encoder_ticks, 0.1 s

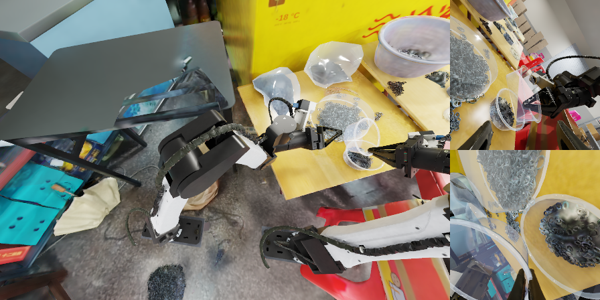R joints -57 121 89 -71 -46 -13, 293 -427 86, 51 53 -68, -53 -43 -73, 6. L joints -50 128 66 61 23 -53, 325 -282 133, 30 -95 -3, -55 -20 81, 65. Camera 44 -36 548, 43 15 -89, 12 -99 -11
1401,3421,3059,1235,1530,1896,6,1484,3507,2794,2738,2313,1443,65

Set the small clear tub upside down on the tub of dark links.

1409,3377,3017,1288,1453,1948,4,1484,3507,2794,2738,2313,1443,66
